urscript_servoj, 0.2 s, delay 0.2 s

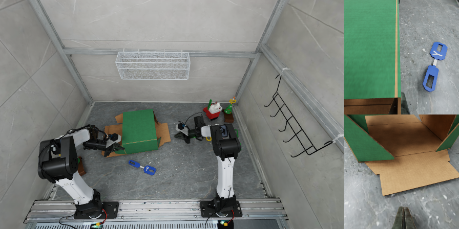R joints 9 125 70 -6 -59 -59, 412 -94 22, 11 89 -45, 99 -11 2, 0. L joints 12 102 58 -55 58 100, 293 221 83, 10 -85 -52, -99 -12 1, 3. Camera -124 -42 876, 65 -2 -76, -1 -100 2
servoj([0.1534, 2.1822, 1.2287, -0.1116, -1.0312, -1.0306]) # right
rq_move(255) # right
servoj([0.2140, 1.7817, 1.0120, -0.9530, 1.0166, 1.7400]) # left
rq_move(248) # left

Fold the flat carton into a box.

servoj([0.1549, 2.2022, 1.2002, -0.0978, -1.0690, -1.0465]) # right
servoj([0.2105, 1.7972, 1.0008, -0.9192, 1.0089, 1.7646]) # left
rq_move(255) # left
